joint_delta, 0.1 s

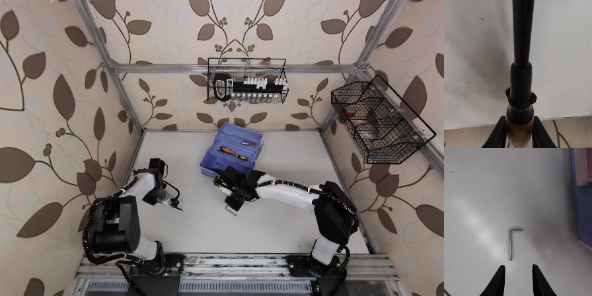R joints 54 103 74 -44 2 -2, 231 8 92, 19 22 -96, 82 -58 3, 29. L joints 2 86 48 -45 -19 115, 260 368 62, 11 32 -94, -93 36 1, 26. Camera -127 45 885, 64 1 -77, 1 -100 -1

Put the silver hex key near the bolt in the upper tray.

R504486467535485514501 L500484514491501500489
